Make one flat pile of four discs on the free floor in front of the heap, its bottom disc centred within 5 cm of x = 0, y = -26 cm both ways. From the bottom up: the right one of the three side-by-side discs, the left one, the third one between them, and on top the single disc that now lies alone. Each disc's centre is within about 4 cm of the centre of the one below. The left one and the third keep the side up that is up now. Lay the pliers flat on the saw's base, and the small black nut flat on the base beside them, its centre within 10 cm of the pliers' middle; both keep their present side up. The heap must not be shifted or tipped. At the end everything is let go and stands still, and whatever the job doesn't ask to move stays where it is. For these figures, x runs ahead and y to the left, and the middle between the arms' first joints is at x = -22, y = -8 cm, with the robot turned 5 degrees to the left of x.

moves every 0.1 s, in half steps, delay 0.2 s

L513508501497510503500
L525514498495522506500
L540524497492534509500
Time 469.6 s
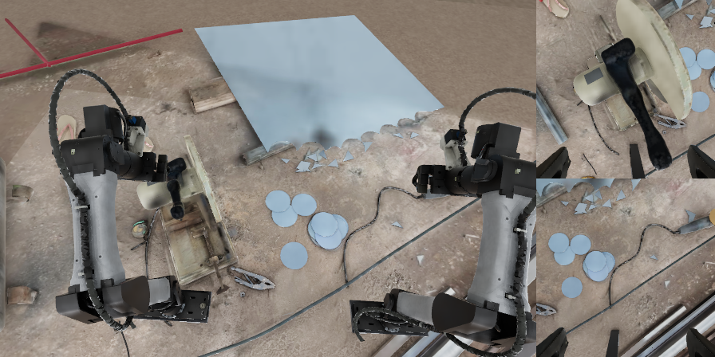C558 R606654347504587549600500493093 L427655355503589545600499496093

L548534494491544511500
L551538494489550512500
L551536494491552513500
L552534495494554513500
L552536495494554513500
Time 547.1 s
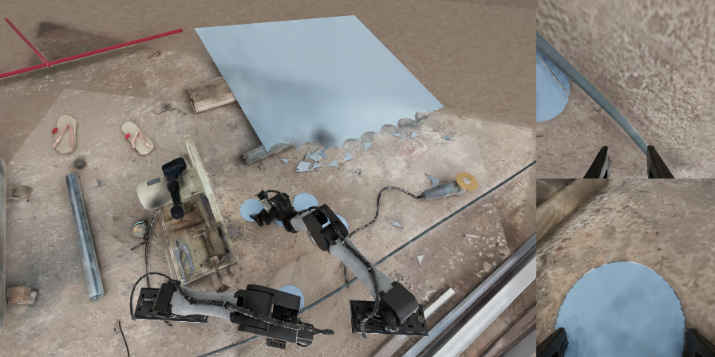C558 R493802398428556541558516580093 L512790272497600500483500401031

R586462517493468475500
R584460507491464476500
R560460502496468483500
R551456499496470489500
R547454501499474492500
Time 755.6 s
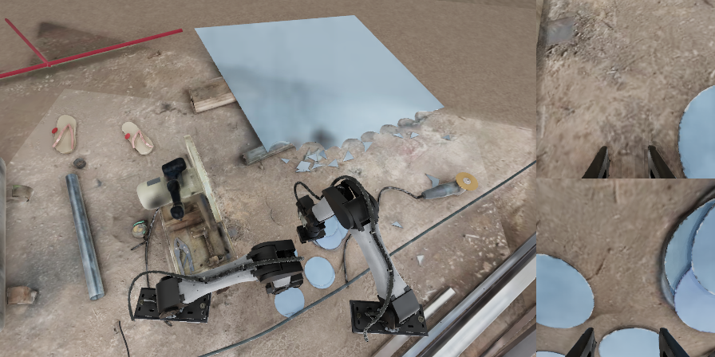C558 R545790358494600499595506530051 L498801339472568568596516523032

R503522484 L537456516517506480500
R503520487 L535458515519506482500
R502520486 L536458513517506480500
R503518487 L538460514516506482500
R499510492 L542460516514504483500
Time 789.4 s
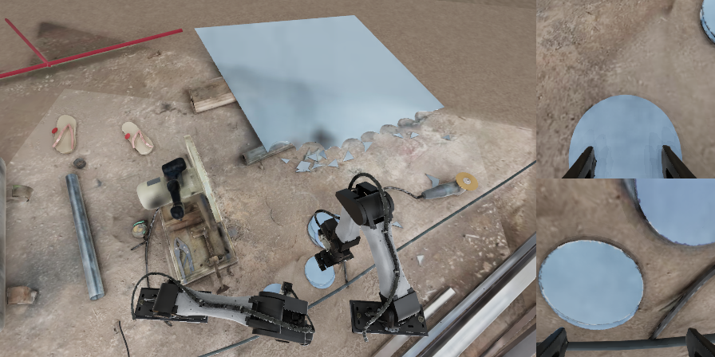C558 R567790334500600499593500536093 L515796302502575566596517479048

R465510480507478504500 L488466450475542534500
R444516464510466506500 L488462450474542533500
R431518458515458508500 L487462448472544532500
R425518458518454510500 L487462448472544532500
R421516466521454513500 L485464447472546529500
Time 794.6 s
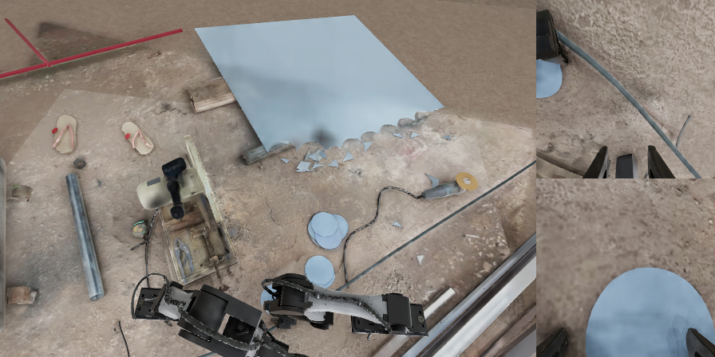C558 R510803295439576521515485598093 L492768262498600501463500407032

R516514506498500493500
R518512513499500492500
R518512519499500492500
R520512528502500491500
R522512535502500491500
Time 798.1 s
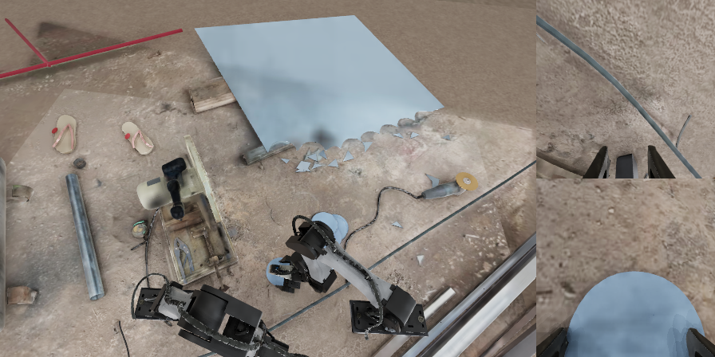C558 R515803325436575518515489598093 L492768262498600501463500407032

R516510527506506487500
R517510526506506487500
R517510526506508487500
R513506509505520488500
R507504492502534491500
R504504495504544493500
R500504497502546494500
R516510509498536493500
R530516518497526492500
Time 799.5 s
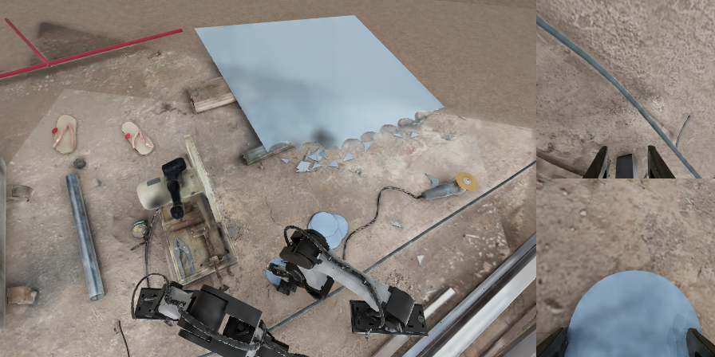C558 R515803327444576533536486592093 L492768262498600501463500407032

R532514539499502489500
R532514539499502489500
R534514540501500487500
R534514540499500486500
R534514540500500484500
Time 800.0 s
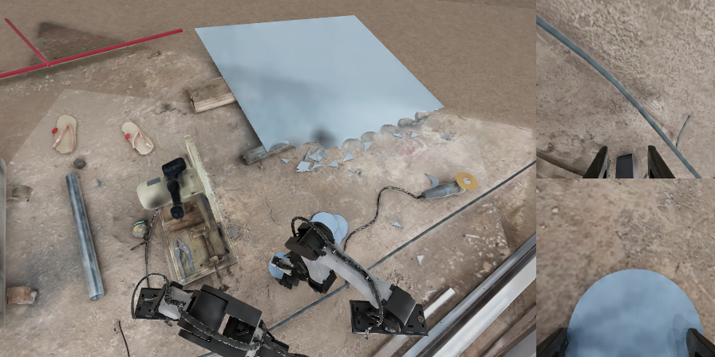C558 R518803333444576533537487592093 L492768262498600501463500407032

R534514543500502484500
R537514543500502484500
R534514535500504484500
R532514533500504484500
R532512530500504484500
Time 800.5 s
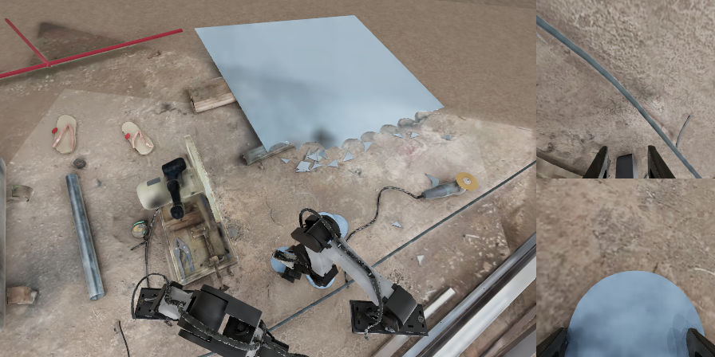C558 R520803338443575532536488592093 L492768262498600501463500407032

R532512533500506484500
R532512533502506483500
R532512533503506484500
R532512533503506484500
R532512536503508484500
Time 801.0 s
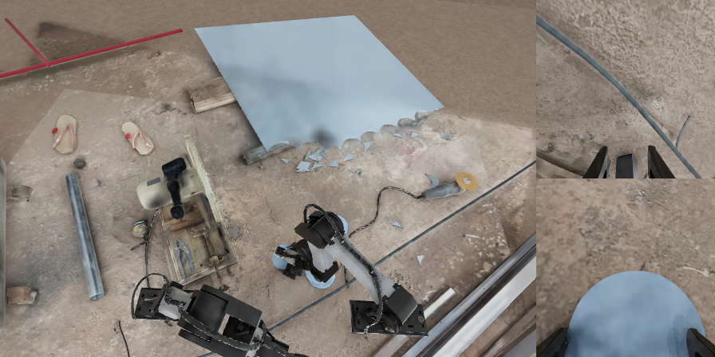C558 R521803341442575531536489593093 L492768262498600501463500407032

R532512536503508484500
R530512529503508484500
R530512526503508484500
R527512524503508484500
R528512522502508483500
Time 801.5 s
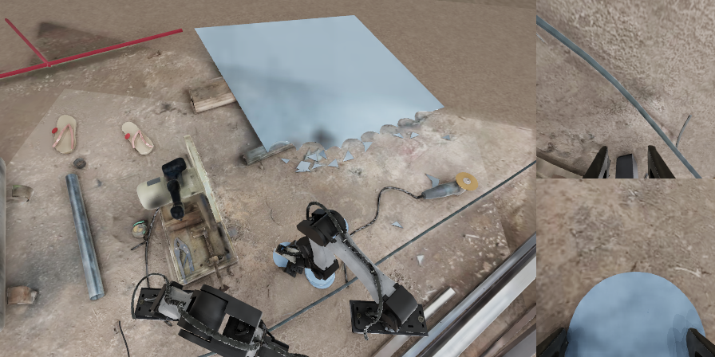C558 R522803343442575532536489593093 L492768262498600501463500407032

R528512522503508484500
R528512522503508484500
R528512522503508484500
R527512524503508484500
R512506508502504491500 L501506511504490501500
R497502492500500500500 L502510525510480501500
R495492488 L504516541517468502500
R496482486 L502522555523460501500
R495462488 L503524564526452501500
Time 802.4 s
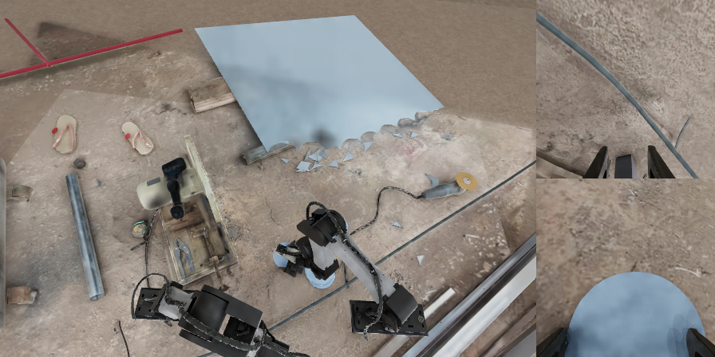C558 R522803343442575532536488593093 L493768263498600502466501406032

R491442495 L502522568528450501500
R491446516492514506460 L503520569530450497500
R491458537485524508460 L502520571531450495500
R501482538473534506476 L499518571531448495500
R512494535466538502500 L499518571531448492500
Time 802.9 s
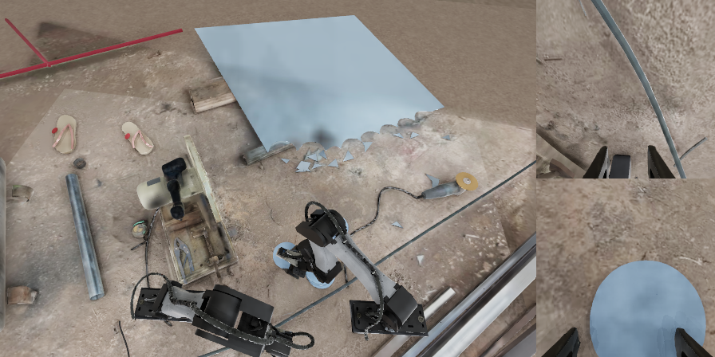C558 R524798339445577531537490592065 L494772273496599515492514401032

R519498533463542500500 L502516571532448491500
R519496533461542496500 L499516571532450491500
R519494533461540493500 L500516569532450488500
R521492531461540490500 L498516570532450488500
R523490528462540486500 L498514570533450486500
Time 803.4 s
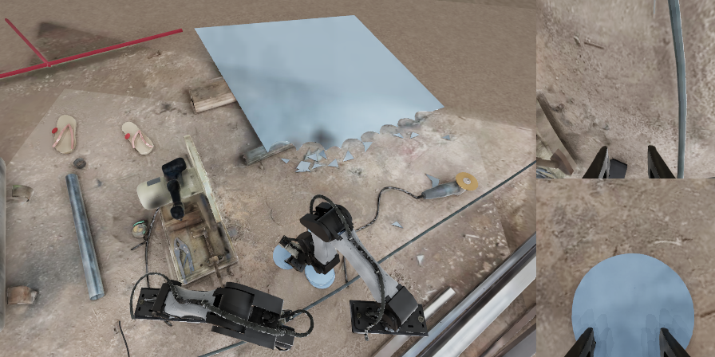C558 R527799343453584527557506582052 L495776283494596529522529407032

R528490522460538481500 L500514569533452484500
R531488519460538479500 L498512570533452484500
R535484517460538476500 L498510570533452481500
R539478516461538474500 L499510568534452479500
R540474511461538471500 L500510567534454479500
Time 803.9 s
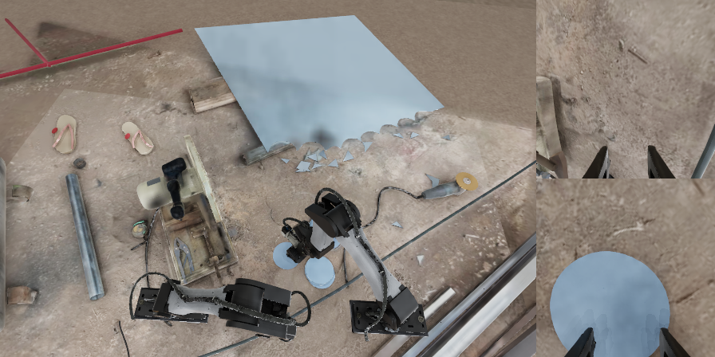C558 R530799349466592518574514565052 L496779294490591541550540423032

R543468508463538470500 L500510567534454476500
R543464508465536470500 L497510567534454476500
R541462504468532472500 L496508568534454476500
R540460503473530473500 L497508567535456475500
R530464499479522482500 L496508565534458474500
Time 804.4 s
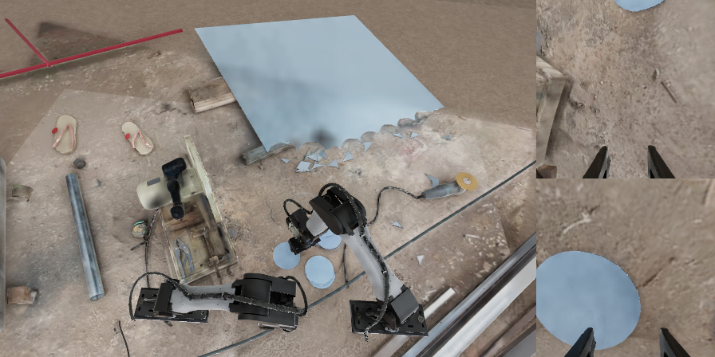C558 R536798352484599505588512546052 L497783304488585552573543447032

R520468499486514488500 L496506565535458472500
R511472502492508493500 L496508565535458472500
R503472508495506496500 L499508565535458472500
R499472513498506499500 L499508565533460471500
R498472517 L495508567533460471500
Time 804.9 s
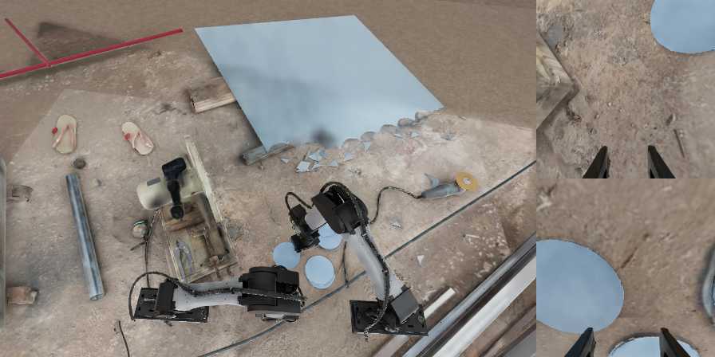C558 R540796351494600496592507538052 L498786314486578561590536475032

R495474517 L493510568533460471500
R497482516 L498514570533460471500
R498492506 L502516571532464472500
L503514566530468475500
R502504494 L499512555527474481500
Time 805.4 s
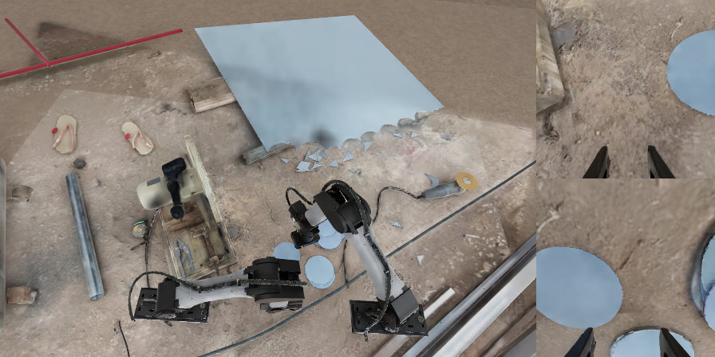C558 R540793353494600497593507535052 L500790324483571569598520503032

R501504496 L497510546522480487500
R501504496 L497508537517486493500
R501504496 L492506533514490496500
R501504496 L491504529511492499500
R500504497 L489506528511492502500
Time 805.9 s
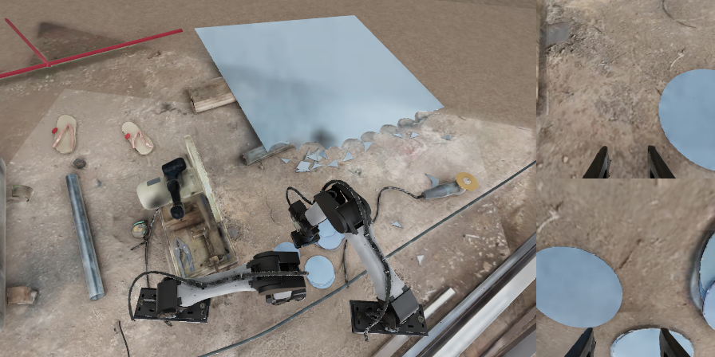C558 R540792353494600496593507535052 L503793332482567572598506519032

R500504497 L489506525511494502500
R500504497 L489506525511494502500
R500504497 L482506524510494504500
R501504498 L483504520509496505500
R501502498 L481500515509496505500
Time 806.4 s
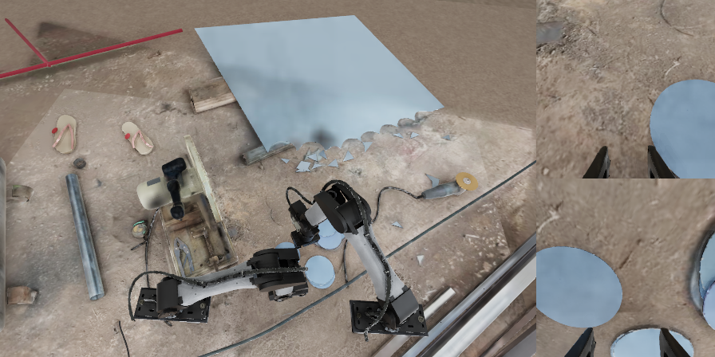C558 R540792353494600497593507535052 L505795335482566573598503522032

R503502497 L481498513509498505500
R501502496 L481498510509498505500
R501502496 L481498510509498505500
L481498510509498505500
L482500508506498505500
L486500507
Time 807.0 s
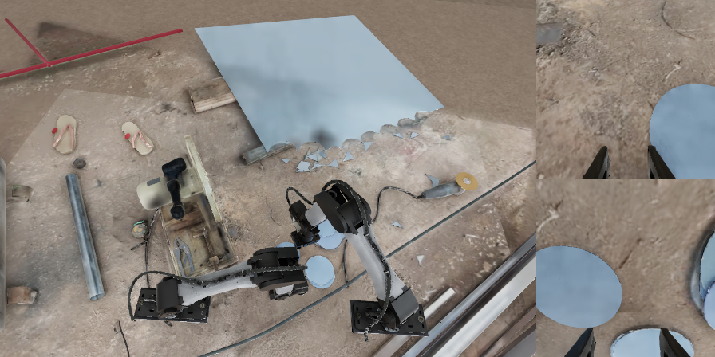C558 R540793353494600497593507535052 L505795336481565574597502523032

L492498503
L496498502
hold
hold
hold
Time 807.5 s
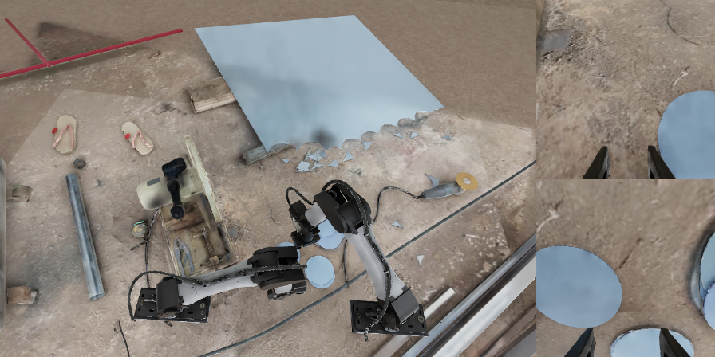C558 R540793353494600497593507535052 L503795338479563575597504524032

hold
R506522502 L502516501
R510542506 L502530504
R510552506 L502538504
R509554505 L500538503
R503542505 L503528503
R496534510 L509522502
R496528510 L509516502
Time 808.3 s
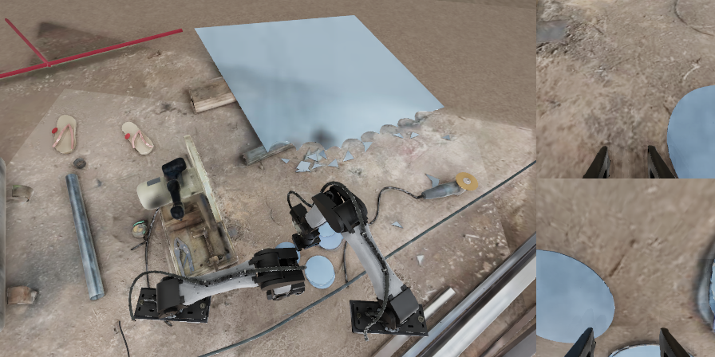C558 R542800352495600495594506534052 L502801338478563575597504524032

R498524509 L507516501
R500520506 L503516497497502500500
R500518506 L501518493493502502500
R500514503 L505516491489502501500
R500510503 L509520489487502499500
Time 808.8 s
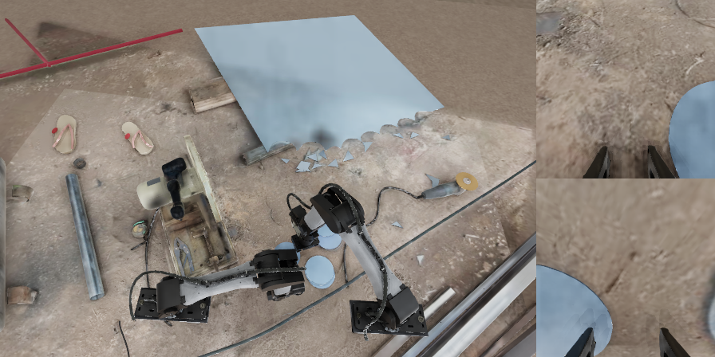C558 R541804353494600496594507534052 L502804338479562575597503525032

R500508503 L515518492487502499500
R502508501 L521516494487502499500
R502508501 L525516495487502499500
R502508501 L525516498487502502500
R502506501 L523516498489502504500
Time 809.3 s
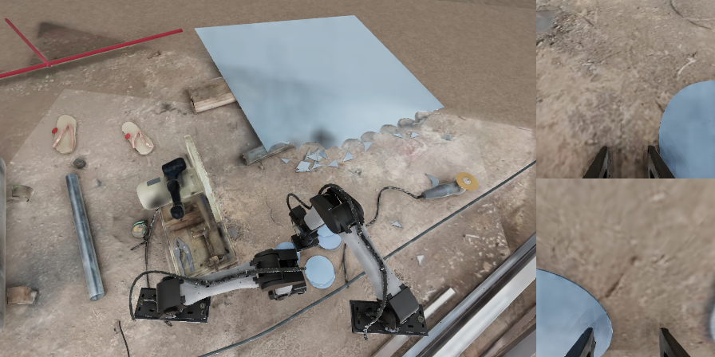C558 R541804353494600497594507534052 L505804339480563575597502525032

L521516500489502504500
L524518500489502504500
L524518500489502504500
L527518500487502502500
L525518498487504502500
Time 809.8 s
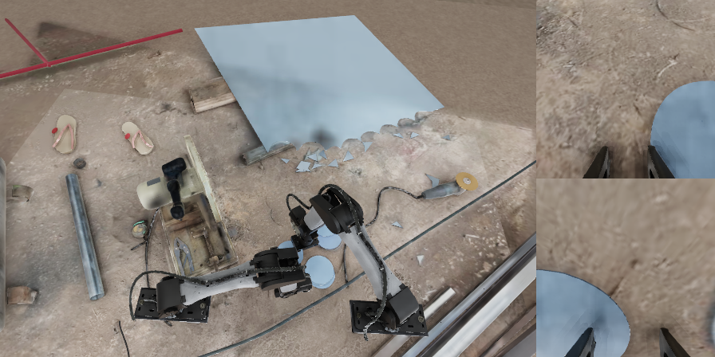C558 R541805353494600497593507535052 L510804341479563575597502525031

L525518498487504502500
L528520498487502502500
L528518498489502501500
L525516495489502498500
L524516494490502494500
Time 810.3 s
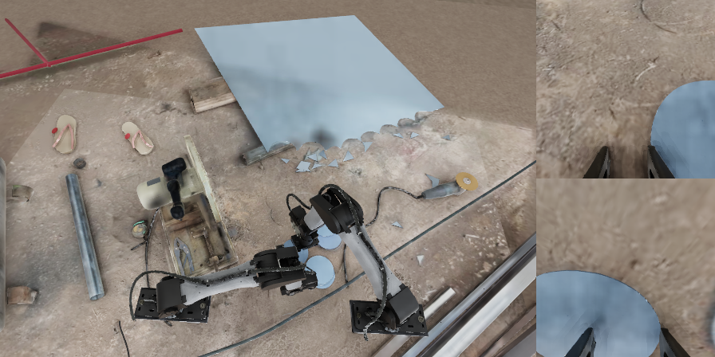C558 R541805354494600497593506535051 L515804343479563575597503525031

L527514494491502489500
R490498494498498506500 L527516494491502489500
R481496491495498509500 L528516495491502486500
R481496489495498509500 L527514494491502486500
R475494486495498512500 L524516494491502489500
R471492485494498513500 L521516492491502489500
R468490485492496515500 L519516490491502489500
R465488480491496516500 L516516490489502491500
R460486479491496519500 L515516489489502491500
R459484480491496519500 L515516489489502491506
R460480479490496518500 L512516489488502492506
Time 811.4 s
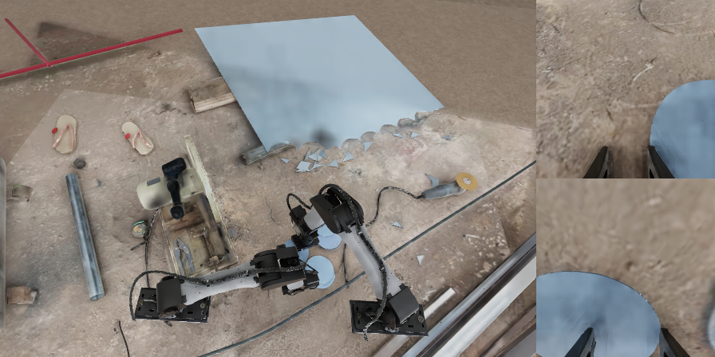C558 R541805354495600497594506535051 L516804343478562575597504525031

R462480477490496518500 L515518489488502492500
R462480480490496518500 L518518489488502492500
R460480481491496519500 L518518489488502489500
R460480481491496519500 L519518490488502489500
R460480481491496519500 L519518490488502489500
R460480481491496519500 L518518489487502491500
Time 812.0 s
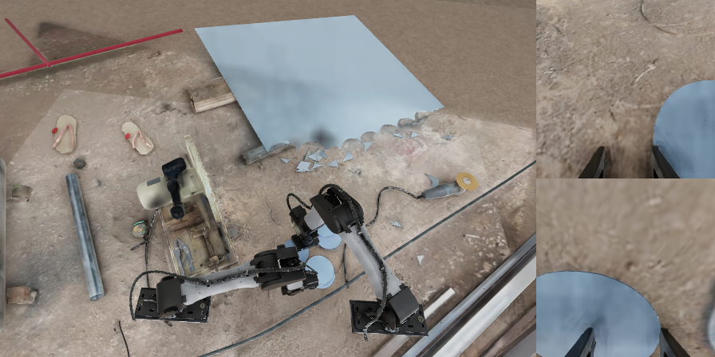C558 R541805354494600497594506535051 L515803343478562576597505525036

R460480481491496519500 L518518489487502491500
R460480481491496519500 L518518489488502492500
R460480481491496519500 L519516490488502492500
R460478481490496518500 L519516490487502491500
R462476483491496516500 L522516490488502489500
R462476483491494516500 L522516490488502489500
R463474484491494516500 L522516490488502489505
R465474485492494515500 L524516491487502491505
R465472485492494512500 L524516491488502489500
R465470488494494510500 L526516491488502489500
R465468488495494509500 L526516491488502489500
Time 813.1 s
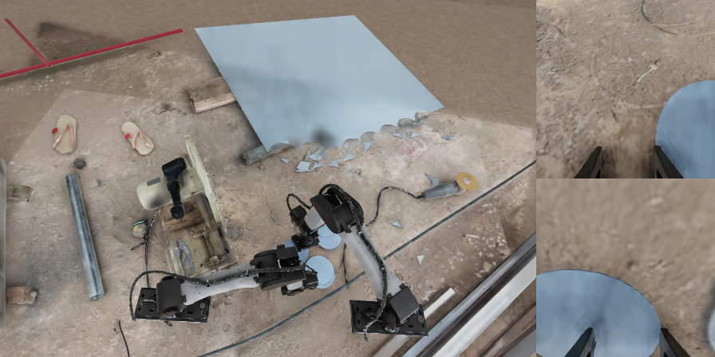C558 R541805354494600497593506536051 L514803343477561576597506525040

R468466488495494506500 L526516491488502489500
R470464489496496505500 L526516491488502489500
R468462494497496503500 L526516491488502489500
R469460496 L528516492488502487500
R466458499502496504500 L526516491488502489500
R466458502502496507500 L526516491488502489500
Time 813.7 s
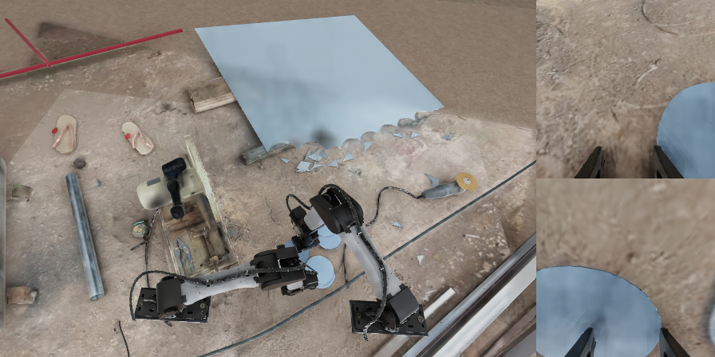C558 R542805353496600496593505537051 L514803343477561576597506525041

R464458505502496507500 L525516493489502488500
R462460507501498508500 L525516493489502488500
R462462510501498508500 L525516493489502488500
R462462510502498510500 L525516493489502488500
R461462511502498510500 L525516493489502488500
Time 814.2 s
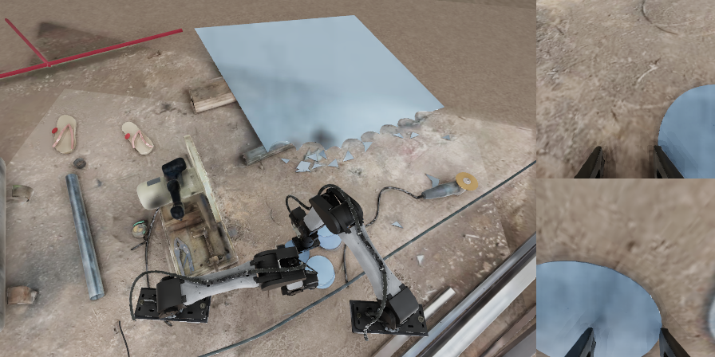C558 R543804351498600495593504537051 L514803343477561575597506525041

R461464511502498510500 L525516493489502488500
R465476507502498510500 L525516493489502488500
R473490498499498510500 L525516493489502488500
R479500490498498509500 L525516493489502488500
R479502490498498509500 L525516493489502488500
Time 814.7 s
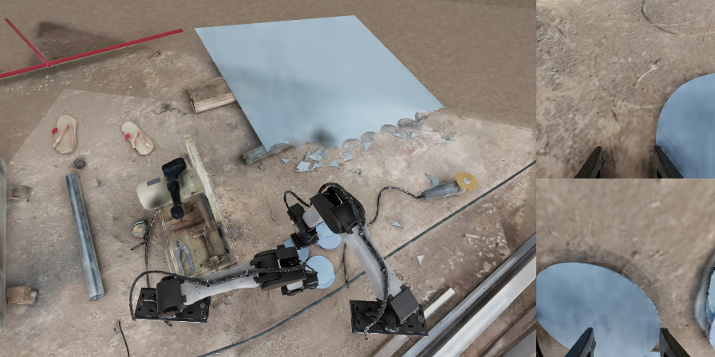C558 R541800354498600497593503538051 L514803343477561575597506525041

R479502490498498509500 L525516493489502488500
R481502489496500507500 L525516493489502488500
R483502486496506507500 L525516493489502488500
R485502484496512507500 L524516491488502489500
R486500480496518507500 L525516493489502488500
R485500481498522509500 L525516493489502488500
R483498483498524509500 L525516493489502488500
